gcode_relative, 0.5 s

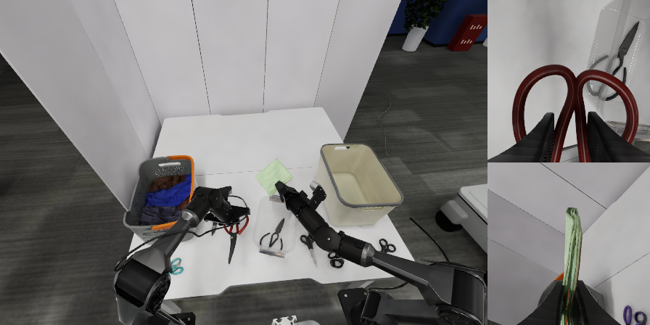R 334 -68 358, 91 40 -10, 12 -49 -86, 7. L 300 99 207, 14 -29 -95, -8 -96 28, 25. Camera -94 70 936, 69 -3 -73, -7 -100 -3

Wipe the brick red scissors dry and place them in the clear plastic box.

T1 G91 G1 X33.3 Y-49.2 Z6.6 A-5.0 B-2.0 C-8.1 S0.0
T2 G91 G1 X0.1 Y-9.2 Z-0.1 A2.1 B-3.0 C-9.8 S0.0
